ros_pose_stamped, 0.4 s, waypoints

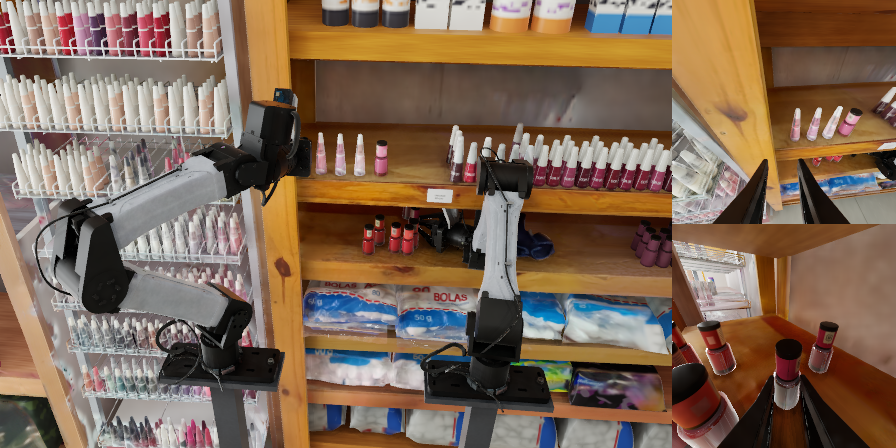R 485 -129 33, 52 85 -5, 85 -52 2, 27. L 269 133 312, 96 -9 -26, -9 -100 1, 32. Camera -695 -38 749, 85 8 -53, 9 -100 0
right_pose: {position: {x: 0.4853, y: -0.1290, z: 0.0333}, orientation: {x: -0.629, y: -0.361, z: -0.605, w: 0.330}}
right_gripper: {position: 0.0269}
left_pose: {position: {x: 0.2690, y: 0.1329, z: 0.3121}, orientation: {x: 0.793, y: -0.034, z: 0.608, w: 0.029}}
left_gripper: {position: 0.0322}

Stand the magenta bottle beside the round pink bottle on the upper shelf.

right_pose: {position: {x: 0.3321, y: -0.2044, z: 0.0436}, orientation: {x: -0.650, y: -0.332, z: -0.613, w: 0.303}}
right_gripper: {position: 0.0167}
left_pose: {position: {x: 0.2690, y: 0.1328, z: 0.3118}, orientation: {x: 0.794, y: -0.034, z: 0.607, w: 0.029}}
left_gripper: {position: 0.0331}
